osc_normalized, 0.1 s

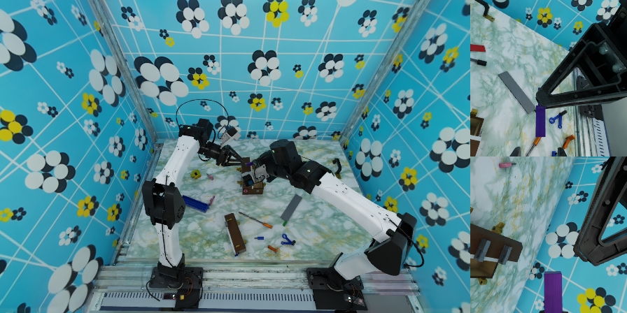R 343 -1 296, 63 53 -57, 43 37 82, 10. L 351 59 300, -14 -92 -37, -86 -7 50, 25. Camera -118 69 883, 64 1 -77, 1 -100 -1

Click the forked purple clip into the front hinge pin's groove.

[-0.002, 0.002, -0.006, -0.002, 0.002, 0.008, 1.00, -0.008, -0.026, -0.009, -0.006, 0.023, 0.000, 0.48]
